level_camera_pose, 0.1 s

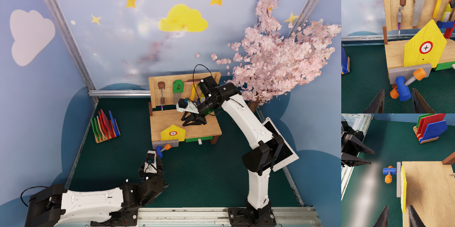R 70 610 455, -70 70 -9, -12 1 99, 29. L -66 719 334, 8 17 98, 100 0 -8, 40. Camera 897, 1 77 63, 100 -1 0
R517653364430570491488501599029 L483680333508517598600500492040

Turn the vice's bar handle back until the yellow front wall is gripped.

R519655366432572492488499599030 L483680333508518598600501492040
